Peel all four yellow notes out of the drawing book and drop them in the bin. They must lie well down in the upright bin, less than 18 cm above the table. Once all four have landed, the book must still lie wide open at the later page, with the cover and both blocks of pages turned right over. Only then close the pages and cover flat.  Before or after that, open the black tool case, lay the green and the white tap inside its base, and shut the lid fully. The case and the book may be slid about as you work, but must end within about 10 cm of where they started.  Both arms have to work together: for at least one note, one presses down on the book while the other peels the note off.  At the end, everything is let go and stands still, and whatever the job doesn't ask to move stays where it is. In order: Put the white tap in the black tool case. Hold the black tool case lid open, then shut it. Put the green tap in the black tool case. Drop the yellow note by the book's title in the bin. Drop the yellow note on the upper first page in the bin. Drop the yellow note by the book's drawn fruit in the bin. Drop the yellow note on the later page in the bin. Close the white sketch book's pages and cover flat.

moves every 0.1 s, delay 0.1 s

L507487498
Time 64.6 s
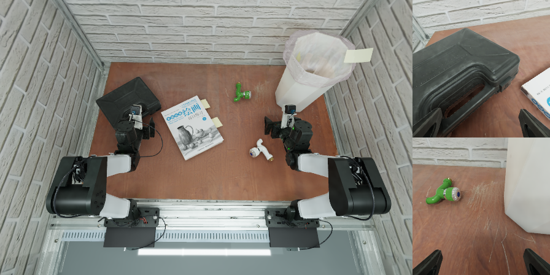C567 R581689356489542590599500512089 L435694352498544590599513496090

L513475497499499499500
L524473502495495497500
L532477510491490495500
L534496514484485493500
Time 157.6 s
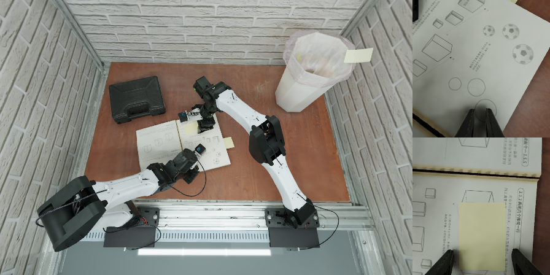C567 R492704350461591486467500594049 L493705304541582539572497431015

R503509500499500498495 L491511493496500505500
R503508500499500498495 L491511493496500505500
R503508500500500498495 L491511493496500505500
R503505499499500498505 L491511493496500505500
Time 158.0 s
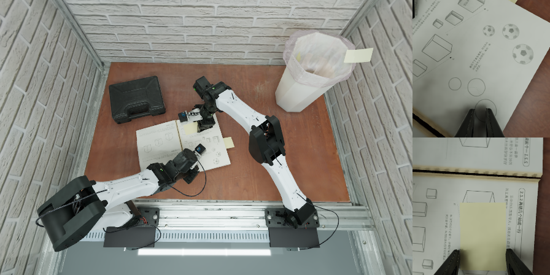C567 R492704350461591486467500594050 L493705304541582539572497431015

R504503497 L491511493496500505500
R503494496498500499500 L491511493496500505500
R501484495 L491511493496500505500
R500473491497499503500 L491511494496500505500
R500462487496499507500 L491511494496500505500
R503456489496499509500 L491511493496500505500
R505450490496499511500 L491511493496500505500
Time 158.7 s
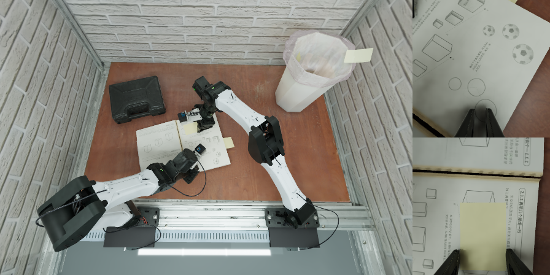C567 R492704350461591486467500594050 L493705304541582539572497431015

R506451491497500510500 L491511493496500505500
R506451491497500509500 L491511494496500505500
R505453490497499508500 L491511493496500505500
R504456491498499507500 L491511493496500505500
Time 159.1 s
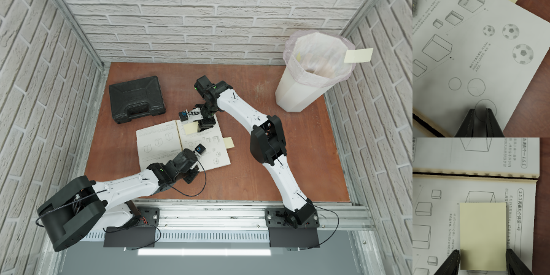C567 R493702348460590483467503594050 L493705304541582539572497431015

R501457496500499508500 L491511493496500505500
R499457499502499509500 L491511494496500505500
R498457500502499509500 L491511493496500505500
R498457501502499510500 L491511493496500505500
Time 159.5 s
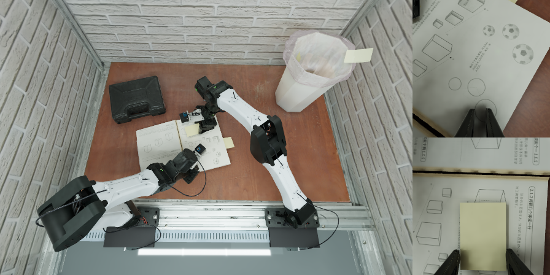C567 R494702347461590481467505594050 L493705304541582539572497431015

R498458502503499509500 L491511493496500505500
R497463503504500508500 L491511494496500505500
R497473502504500505500 L491511493496500505500
R497487501502500503500 L491511493496500505500
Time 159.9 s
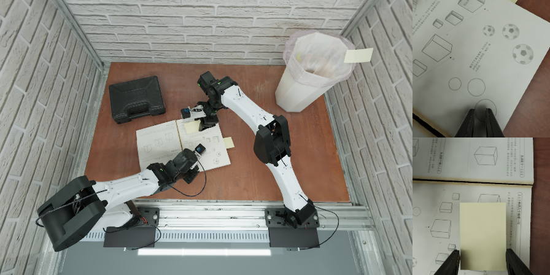C567 R494691347454587483467501594050 L493705304541582539572497431015

L491511493496500505500
R499507500 L491511494496500505500
R499507500 L491511494496500505500
R500508501 L491511493496500505500
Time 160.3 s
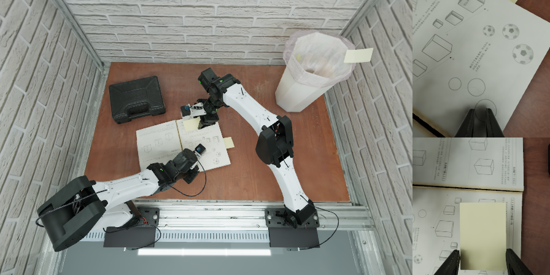C567 R494690347453587483467500594050 L493705304541582539572497431015

R500507501 L491511493496500505500
R500507501 L491511493496500505500
R500507501 L491511493496500505500
R500507501 L491511493496500505500
R500507501 L491511493496500505500
R500506501 L491511494496500505500
R501505501 L491511494496500505500
R501502501 L491511493496500505500
L491511493496500505500
